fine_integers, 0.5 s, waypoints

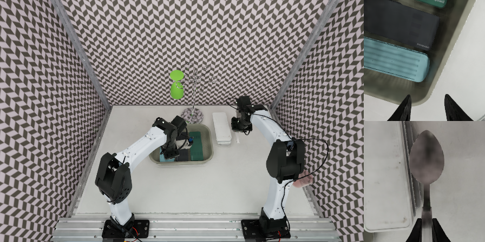R 458 -248 120, 31 -2 -95, -7 -100 0, 14. L 300 118 133, 13 1 -99, -94 -33 -13, 42. Camera -117 57 897, 63 0 -77, 0 -100 0
45839,-24826,11972,30938,-1056,4869,1383,29986,11839,13294,-24876,17696,-1480,4175

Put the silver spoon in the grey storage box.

42842,-13983,13362,30857,-481,5096,0,31954,24317,13133,-26945,13295,-1327,4146
